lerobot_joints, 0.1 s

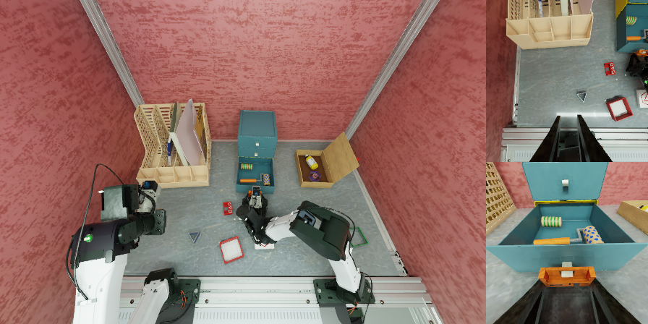R joints 57 124 55 32 55 32, 362 -4 27, 94 -6 -34, -6 -100 0, 59. L joints 10 47 66 -78 5 8, 177 321 235, 50 0 -86, 0 -100 0, 26. Camera -47 59 799, 63 -1 -78, 0 -100 1
{"right_j1.pos": 56.8, "right_j2.pos": 123.6, "right_j3.pos": 55.4, "right_j4.pos": 31.9, "right_j5.pos": 54.5, "right_j6.pos": 31.7, "right_grip.pos": 63, "left_j1.pos": 9.7, "left_j2.pos": 46.8, "left_j3.pos": 65.6, "left_j4.pos": -78.1, "left_j5.pos": 5.0, "left_j6.pos": 8.4, "left_grip.pos": 27}

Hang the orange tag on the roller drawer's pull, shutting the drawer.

{"right_j1.pos": 55.6, "right_j2.pos": 124.7, "right_j3.pos": 56.7, "right_j4.pos": 32.5, "right_j5.pos": 53.0, "right_j6.pos": 30.2, "right_grip.pos": 19, "left_j1.pos": 9.7, "left_j2.pos": 46.8, "left_j3.pos": 65.6, "left_j4.pos": -78.1, "left_j5.pos": 5.0, "left_j6.pos": 8.4, "left_grip.pos": 28}
